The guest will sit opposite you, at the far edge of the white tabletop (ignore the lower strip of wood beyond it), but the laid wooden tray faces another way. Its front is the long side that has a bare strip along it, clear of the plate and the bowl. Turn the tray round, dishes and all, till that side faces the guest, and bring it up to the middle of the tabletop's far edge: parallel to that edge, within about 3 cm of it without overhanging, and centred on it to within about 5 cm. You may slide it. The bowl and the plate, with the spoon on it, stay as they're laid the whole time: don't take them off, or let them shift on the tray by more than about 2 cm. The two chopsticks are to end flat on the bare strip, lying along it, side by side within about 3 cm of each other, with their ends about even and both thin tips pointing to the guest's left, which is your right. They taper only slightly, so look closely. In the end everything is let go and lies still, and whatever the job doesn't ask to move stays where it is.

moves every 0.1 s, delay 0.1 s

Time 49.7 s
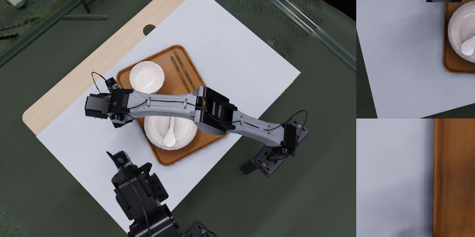C575 R460789332495597526588492546037 L477723269475588541586500552028

R508514505499500497500
R508514505499500497500
R507511504499500497500
R503505502
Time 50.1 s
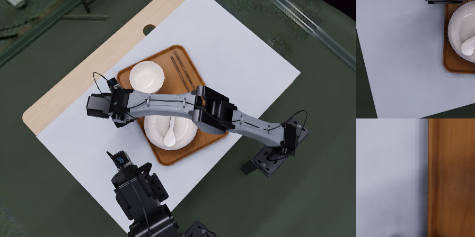C575 R461792333497597526588490546037 L477723269475588541586500552028

R501503499
R501503498
R500502498
R500501498
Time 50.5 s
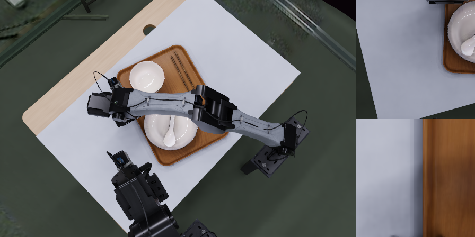C575 R462792333498597525588489546037 L477723269475588541586500552028

R500501498
R500501498
R500501498
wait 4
R503500501
R505500502
R506500501
R505500501499500499488
R505501501499500499488
R506500502500500498468
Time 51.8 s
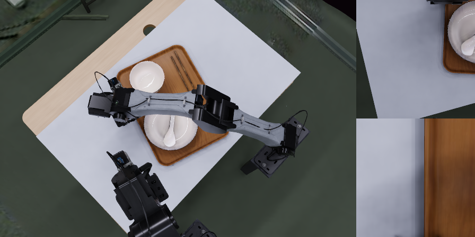C575 R462792333497597525588491547030 L477723269475588541586500552028

R506500502500500498473
R501501500499500500493
R500501499499500501493
R500501499499501501493
hold
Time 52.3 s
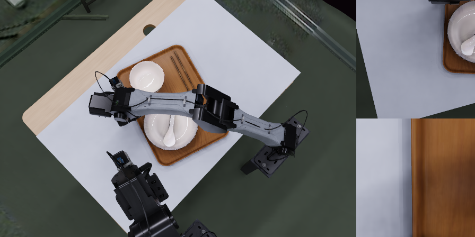C575 R463792334499596527588488547008 L477723269475588541586500552028

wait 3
R501497499
R501492499
R500492497499499500493
R498492494499498501493
R496492487499493501493
R495493482499489501493
R495493470499482500493
R494493459498475500493
R495493451497469499493
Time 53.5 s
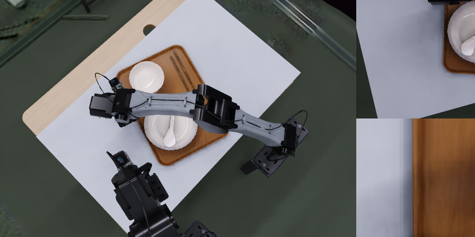C575 R463792333497596528586488550008 L477723269475588541586500552028

R496493447496466499493
R499493448495465499493
R502494450494465499493
R506494453493465499493
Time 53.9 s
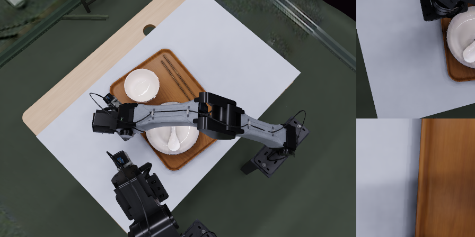C575 R463792324491595530571485568008 L477723269475588541586500552028

R508494454493464498493
R511494457493464497493
R513494458492463497493
R516494461492463497493
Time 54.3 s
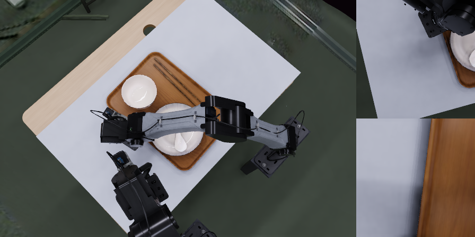C575 R466792317485595528552484584008 L477723269475588541586499552028

R518494464492462497493
R520495467492462497493
R521495470493461497493
R522495473493461497493
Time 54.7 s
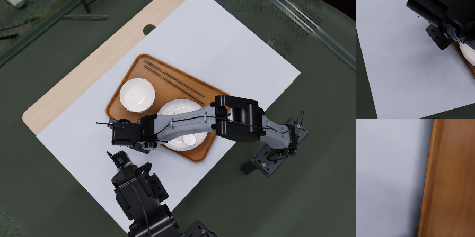C575 R472792313479595523530484594008 L477723269475588541586499552028

R523495477493461496493
R524495483493461496493
R525495489493461497493
R525496494493461497493
